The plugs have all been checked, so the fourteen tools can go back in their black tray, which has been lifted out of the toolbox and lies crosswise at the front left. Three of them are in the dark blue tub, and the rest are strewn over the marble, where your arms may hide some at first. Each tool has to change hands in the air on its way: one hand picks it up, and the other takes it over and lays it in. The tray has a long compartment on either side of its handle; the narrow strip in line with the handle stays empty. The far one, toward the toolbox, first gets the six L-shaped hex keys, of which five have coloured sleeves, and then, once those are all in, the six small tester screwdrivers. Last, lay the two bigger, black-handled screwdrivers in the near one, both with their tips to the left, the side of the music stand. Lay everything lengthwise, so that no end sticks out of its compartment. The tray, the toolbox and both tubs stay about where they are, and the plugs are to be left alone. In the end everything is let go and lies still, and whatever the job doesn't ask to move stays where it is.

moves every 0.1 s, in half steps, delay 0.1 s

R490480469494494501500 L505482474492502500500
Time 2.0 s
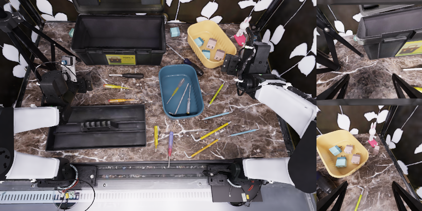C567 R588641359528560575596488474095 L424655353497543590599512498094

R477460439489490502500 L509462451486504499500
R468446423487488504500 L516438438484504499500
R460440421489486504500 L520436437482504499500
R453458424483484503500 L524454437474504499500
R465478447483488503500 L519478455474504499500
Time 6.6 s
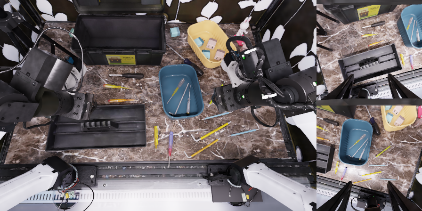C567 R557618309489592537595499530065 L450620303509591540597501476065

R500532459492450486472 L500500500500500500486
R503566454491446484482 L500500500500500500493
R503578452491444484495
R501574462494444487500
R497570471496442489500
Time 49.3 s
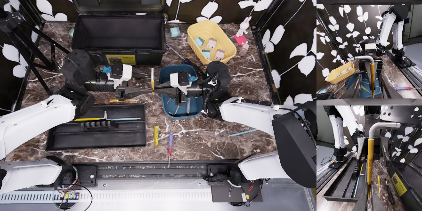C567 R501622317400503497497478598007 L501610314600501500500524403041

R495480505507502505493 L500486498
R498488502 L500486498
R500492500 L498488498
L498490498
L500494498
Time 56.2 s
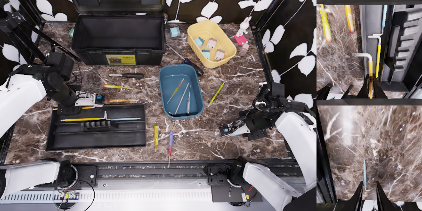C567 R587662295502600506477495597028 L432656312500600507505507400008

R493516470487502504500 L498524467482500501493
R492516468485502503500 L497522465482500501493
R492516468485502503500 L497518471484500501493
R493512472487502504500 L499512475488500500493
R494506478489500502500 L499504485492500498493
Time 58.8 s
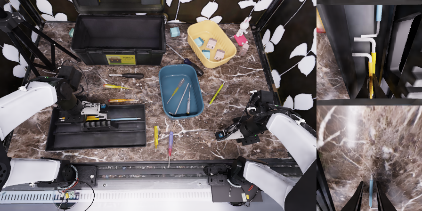C567 R586673291500600498478502598028 L432670307500600499505499400008

R502506509 L500500508
R503506507 L499498506
R503506507504500499471 L499498504502500500514
R502506509504500499471 L500498502500500500509
R501506515506500501489 L500498502500500500507
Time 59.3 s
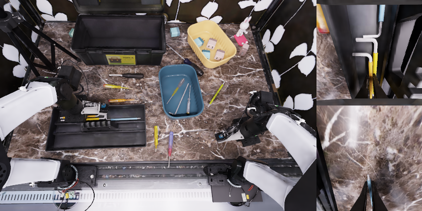C567 R586673289501600496478504597009 L432670308500600500505500400013

R501506518508500502494
R501506518508500502494
R501506518508500502494
R501506518508500502494
R492474521513504505494 L505472505502498498500
R483440523517508507494 L513444507505496495500
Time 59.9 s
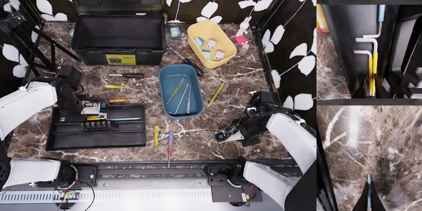C567 R586673289501600496478504597007 L432670308500600500505500400017

R469416533528516515494 L524424513515490485500
R459404533534522523494 L535416511523484476500
R445414524533526531494 L544422504522478468500
R435422518530528536494 L550430503521476463500
R424426522529526542494 L560434507522476459522
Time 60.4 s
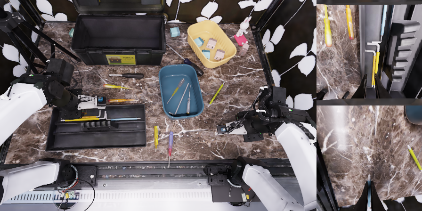C567 R582659295494598518488482598007 L436657311510599512511511401017

R421424530528528546494 L565434510522476457522
R416424533527526550494 L573436510521478453512
R413422538529524552494 L579438511521480453500
R413424542528522554494 L583444514520484451500
R412422546528520556494 L584450516518486450500
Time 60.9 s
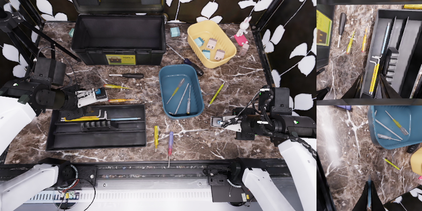C567 R568648298475591534507466594007 L447646311531591528526520406038

R433434544522516545494 L566462517514488460500
R432434546522514547494 L568462519514490460500
R428430547521510549494 L572456520514492458500
R435436543520506543494 L562460518513494462500
R429434541520504547494 L566456519514496460500
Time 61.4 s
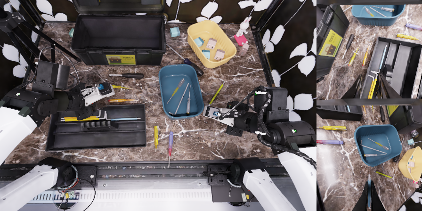C567 R555640303457578546524461589007 L459640313548580536536519409038

R423432540519504550494 L570454519515496456500
R432440536516502546494 L564458514513498462500
R428436537513500547494 L564454516514500458500
R421430538513496551494 L566450517517502454500
R429436533514494545494 L556454515514502460500
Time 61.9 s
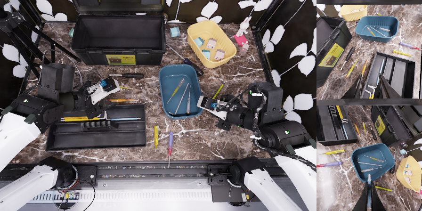C567 R544633308442564550534463587007 L469637314563567539540515410038

R425436530511492549494 L561450512515506456500
R421428532512490555494 L566442515516508450500
R436434526512490545494 L553452510514508460500
R434430524509486547494 L555450509514512458500
R433426522509480551494 L557448509513516456500
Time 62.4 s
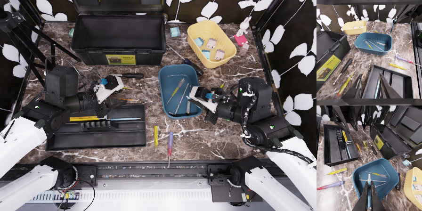C567 R531629312426549546538474589007 L477633315577551540541509409038

R426424516508472556494 L562454504511522451500
R426424512505468558494 L561452501510524449500
R429422507504464556494 L557446499512530447500
R434420504504460556494 L556440496514534448500
R439420501502456551494 L550440493515538452500
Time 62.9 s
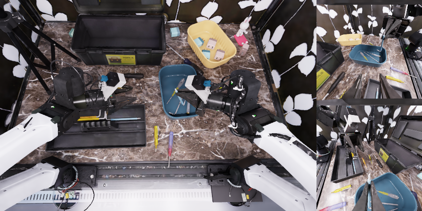C567 R520624315410530533532490594007 L487631316590530530532499405038

R443422497503452547494 L545440488515540454500
R442418495504452542494 L539444487516540458500
R444410495509456538494 L535450488515538464500
R448408496512462533494 L529452489516532470500
R464420495516472525494 L522448490517524477500
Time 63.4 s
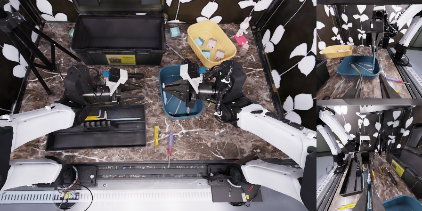C567 R509620317401510509510506599007 L494629317599510510511493401038

R470432496515482519494 L524446492518516481500
R476442499516488513494 L527452495517510487500
R475450501514492511494 L529462497512506490500
R479458504513496509494 L526468501509504494500
R479460504511498506494 L524470503507500495500
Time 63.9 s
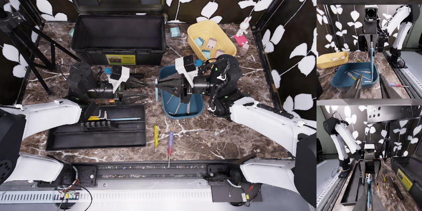C567 R503614316400503500500505600007 L498624316600502501501497400038

R477456504511500506494 L526468503505498495500
R482460507511500506494 L520474502
R490468510509502506494 L513478505505496497500
R496474511509504506494 L509480508505496497500
R496474511509504506494 L507480507505496497500
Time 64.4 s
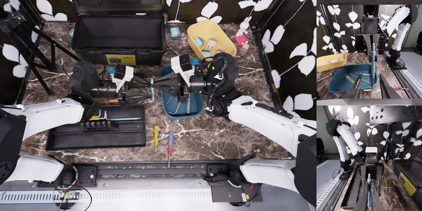C567 R501611315400502497497504600007 L501622315600502500500497400038

R496474511509502506494 L507478505507496495500
R496474509509502506494 L505478505507498495500
R497476507509502506494 L506480503507498495500
R499484506507502503494 L504482503507498495500
R499490504 L502488500
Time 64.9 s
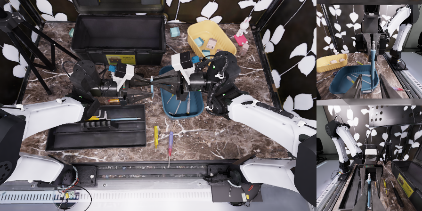C567 R500609316400501499499502600007 L501621316600501501501498400038

R500496502 L500490498
L500494498
L500496498
hold
hold
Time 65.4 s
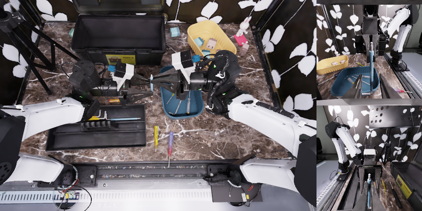C567 R500608316400500499499501600007 L502619316600500501501500400038

hold
L498502500498500502462
L498502500500500502462
L500502500498500502484
L500504500498500502494
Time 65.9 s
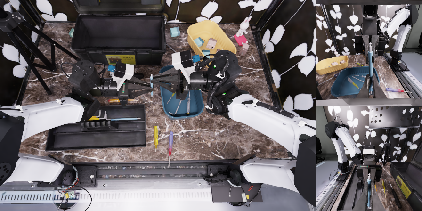C567 R500608316400500499499500600007 L502619316600500501501500400007

L500504500498500502494
L500504500498500502494
R500502498500498500522
R500502498500498500522
R500502498500498500517
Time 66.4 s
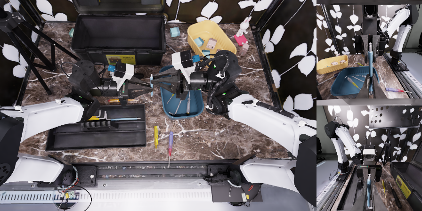C567 R500608316400500499499500600019 L501619316600500501501499400007

hold
hold
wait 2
R526510503494504497500 L480506500
R554522506491510494500 L458514498502498500494
R573536510480520490500 L438526494496490509494
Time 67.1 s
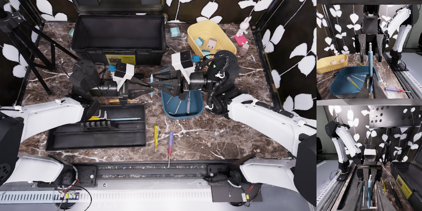C567 R501609317400501499499501600028 L501620316600501502502498400007

R582540509472528487500 L427538488493484517494
R576540506467530483500 L431542479489484524494
R574544508463532481500 L435556477484484530494
R575556512459536480500 L443574479477484534494
R575564514455538479500 L447584480472482538494
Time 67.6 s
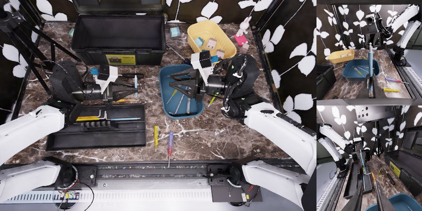C567 R516614320402509516517515597028 L488621315599510514514500401007

R575570514454538477500 L453588479472482539494
R575570514454538477500 L455580481476484540494
R575568512455540477500 L460572484480486541494
R573560512457540478500 L463562489484488542494
R573554512461538478500 L466556487486490542494
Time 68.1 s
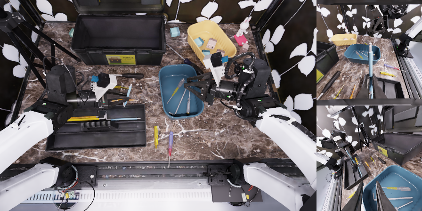C567 R530625324410528534542536583028 L481632313592533522525494403007

R575552514461538478500 L468554488486492542494
R574548516463538479500 L472550487487494544494
R572550516463538479500 L474548487487494544494
R568552515461538478500 L479546484487498544494
R568554515459538478500 L478548486488500542494
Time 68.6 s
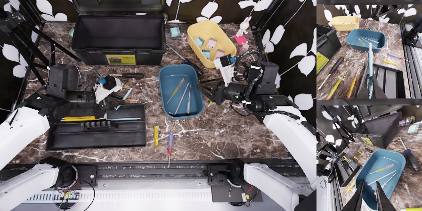C567 R543634327424547545565546561028 L476638312579556525532497405007

R565550512459540478500 L478548486487502544494
R565548512459540478500 L478550488487502544494
R561546510459542480500 L480546486487504544494
R559544509459544480500 L480544486487504544494
R556540505459544480500 L482540486487506544494
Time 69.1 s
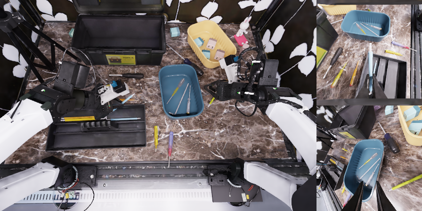C567 R553643330441567546581548534028 L474643311562575522531502405007

R554538504459544480500 L482540488485506544494
R550534503459544478500 L480538488485508544494
R549534501457544478500 L480538486486510542494
R544532496457544478500 L479536484486512542494
R538530493457544478500 L481534484486512542494
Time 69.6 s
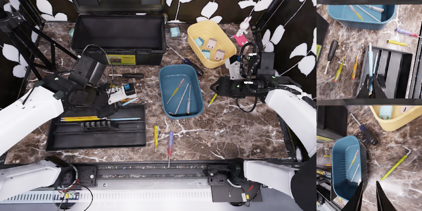C567 R562650333462583541591541502028 L473647311543589516525505403007

R537530489457544478500 L481532484485512544494
R535528488457544478500 L481530484485514544494
R533526486457544478500 L479530484485514544494
R532524484457544478500 L477530483484516544494
R530522481457544478500 L479528482484516544494
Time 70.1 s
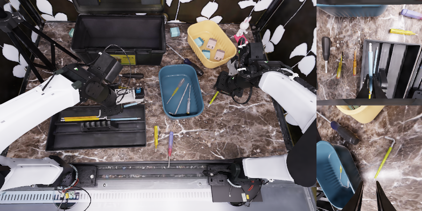C567 R566655334480594526592528472028 L472650311522597510515506401007

R528522479458544476500 L481526482482518543494
R524520480458544476500 L483528484485514536494
R520520481456544475500 L483532484487510528494
R516518483467532481500 L481532482488504518494
R514518480476522485500 L485528485490502512494
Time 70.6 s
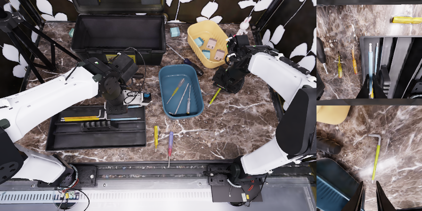C567 R568659337494599508584509447028 L473654312505600505506505400007

R513516476486512489500 L488526486490502510494
R510510481489508492500 L487528481488502510494
R508514481491504492500 L488530479488502510494
R508518479491504492500 L488532479488502508494
R508520479493502493500 L486534479488502508494
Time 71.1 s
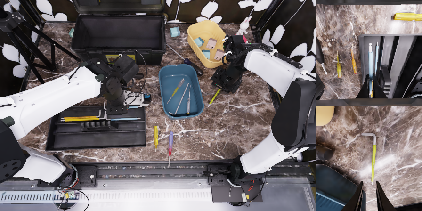C567 R569661336497600503581505442028 L472655312503600505506505400007

R508518477491502492500 L486532479488502508494
R508514479491502492500 L486528479488500508494
R508510481491502494500 L486526479488500508494
R508510479491502494500 L486526479488500508494
R508510479491502494500 L486526479488500508494
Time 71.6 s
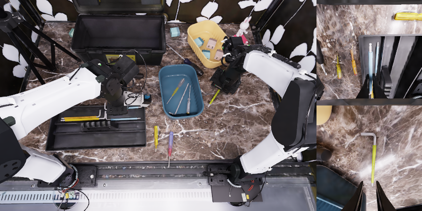C567 R569663336497600504581504442028 L472656312503600505505505400007

R508510479493502495500 L487522481489500506494
R508510481493502495500 L492512486493500505494
R507506483493502495500 L496504491
R504500491 L499500496
R501500494 L499500496
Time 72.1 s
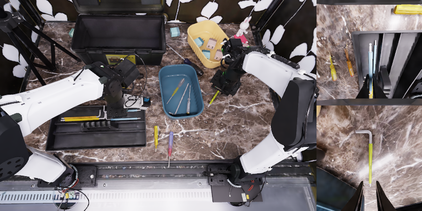C567 R570664334499600501581501441028 L471659310500600502505502400007

L499500496
hold
hold
hold
hold
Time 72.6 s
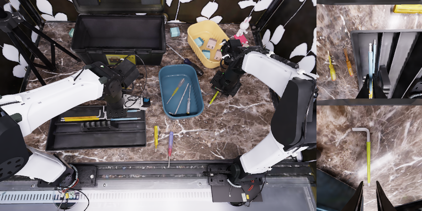C567 R570664333500600500580499441028 L471659310500600501505501400007

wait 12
R499516504 L504524503
R499532506 L507548505
R499542506 L505558505
R500546502 L507556507
R499540496 L508536512505500495494
R499534494 L510524514507500493494
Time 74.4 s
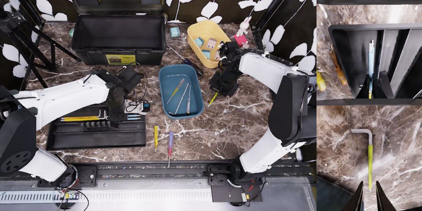C567 R570669334500600499580499441028 L470668308498600498505498400007

R499528496 L510514514505500495494
R501526494 L506510509505500497494
R501522494 L504506509
R502518492 L503504507
R502512492 L503502507
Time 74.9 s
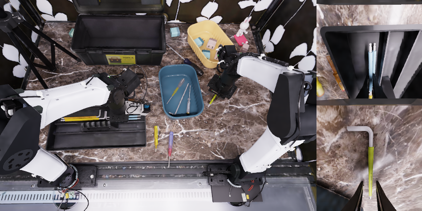C567 R570672334500600500581500441028 L470670308499600499505499400007

R502512490 L503500507
R502512490 L503500507
R502512490 L503500507
R502508492 L501500504
R501506494
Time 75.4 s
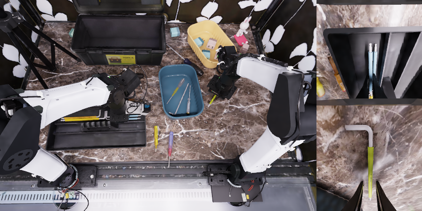C567 R570673334500600500581500441028 L471670309500600500505500400007

R501506494500498502472 L500500502500500500514
R501506494500498502472 L500500502500500500509
R502506488496498499490 L500500502500500500506
R504506489496500499493
R504506489496500499493
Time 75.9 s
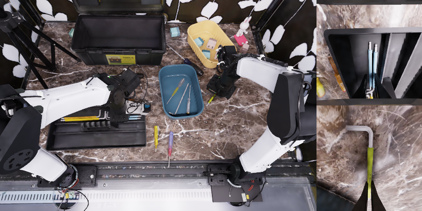C567 R569673335500600502581501441007 L471671309500600500505500400016

R504506489496500499493
R504506489
R496476487498496502493 L505474505501496494500
R490446488501494506493 L511450508502490490500
R478422486507488518493 L515438509504480478500
R465400491517480528493 L516432513506468469500
R452390497528476536493 L511436508507460463500
R447396492529474540493 L509444504506456460500
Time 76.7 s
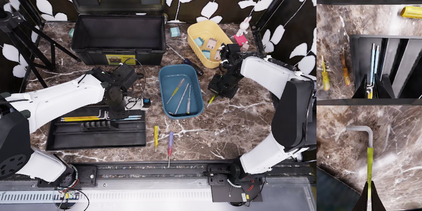C567 R567665332493600503583507445007 L472664311508600503512501401016

R441410481527472542493 L509452498500456459540
R435424469524472543493 L512450500500458455540
R429430466524470543493 L513448505499458453531
R424430469526472544493 L515446505499460451511
R417430474528470544493 L521444508500460449506
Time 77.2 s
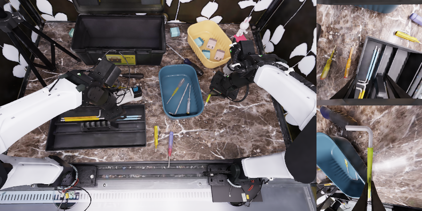C567 R558652328471594515585533459007 L472656310529595508537496407062

R413430477532470547493 L522442510498462449500
R410432481534470547493 L526440513498464447500
R410430483536470548493 L525436517496466444500
R409428487536470548493 L527436517494468444500
R409426489538470548493 L529432518495470442500
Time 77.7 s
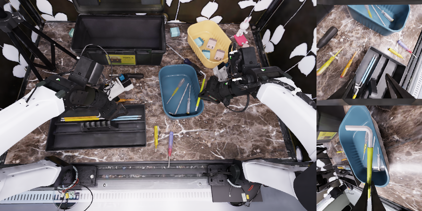C567 R544644321447583519580556478007 L474648312552584515554481418065

R410426489537470550493 L531430518493474442500
R413426487537472550493 L531428520493476440500
R418426491537472552493 L532424522493480440500
R422422491537472552493 L534422523491482439500
R428422494539472552493 L537418521492486437500
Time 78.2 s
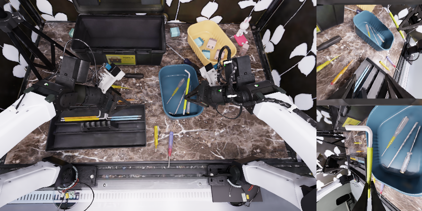C567 R530639316427565520566575498007 L477640315572567520558458430065

R430418493541470553493 L539414522492488437500
R436418492541470553493 L539412520490494437500
R438414492543470553493 L543406520490498437500
R445412491545470553493 L543406520490504437500
R447414490545468553493 L546412517487508439500
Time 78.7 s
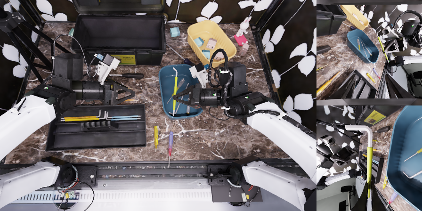C567 R519634314411542517545588517007 L484630318589541521545433440065

R449414490545468553493 L549414511485514440500
R447416488543468551493 L552410504487518442500
R461424489537474540493 L539422499494516456500
R461422489537476540493 L538428491497520463500
R462424487538476538493 L534436490497524465500
